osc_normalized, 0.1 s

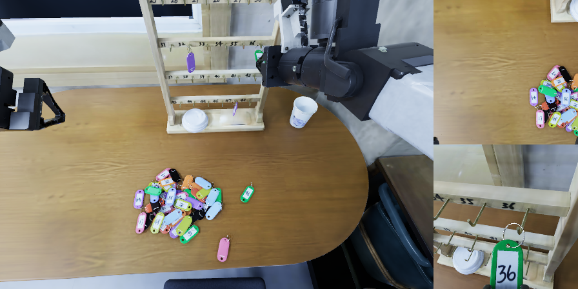R 438 -106 277, 80 32 -51, 28 -95 -15, 20. L 269 273 310, 46 0 -89, 0 -100 0, 93. Camera 55 3 548, 56 -2 -83, -2 -100 1

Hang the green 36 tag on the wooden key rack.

[0.000, 0.000, 0.000, 0.000, 0.000, 0.000, 0.61, 0.000, 0.000, 0.000, 0.000, 0.000, 0.000, -1.00]
